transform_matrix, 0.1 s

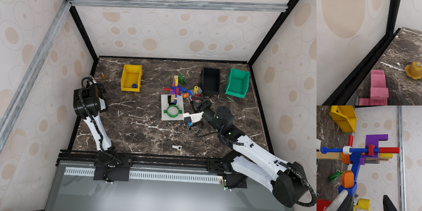R 269 -97 240, 77 62 -15, 15 6 99, 36. L 462 504 46, 80 50 -33, 53 -85 1, 45. Camera -156 48 978, 46 3 -89, 5 -100 0
right matrix: -0.621 0.150 0.769 0.269 0.782 0.060 0.620 -0.097 0.047 0.987 -0.155 0.240; gripper: 0.036
left matrix: 0.275 0.531 0.802 0.462 0.184 -0.847 0.498 0.504 0.944 0.011 -0.331 0.046; gripper: 0.045

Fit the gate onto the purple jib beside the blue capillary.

right matrix: -0.622 0.149 0.769 0.269 0.782 0.059 0.621 -0.097 0.047 0.987 -0.154 0.240
left matrix: 0.303 0.509 0.806 0.472 0.179 -0.861 0.476 0.504 0.936 0.000 -0.352 0.037
